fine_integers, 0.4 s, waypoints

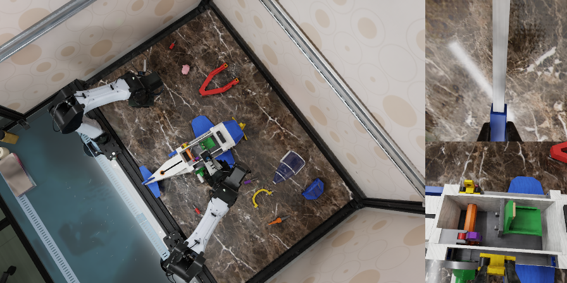R 310 -67 153, 1 72 -70, 100 -1 0, 15. L 235 312 70, -7 6 -100, 82 -57 -9, 12. Camera 262 -157 1346, 9 12 -99, 81 -59 0
30992,-6730,15264,-17622,-17431,-7472,1465,23484,31185,7049,-27150,-14126,523,1236

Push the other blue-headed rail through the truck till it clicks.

30899,-6769,13094,-17192,-17702,-7193,0,22889,28274,19960,-28021,-13371,-398,0
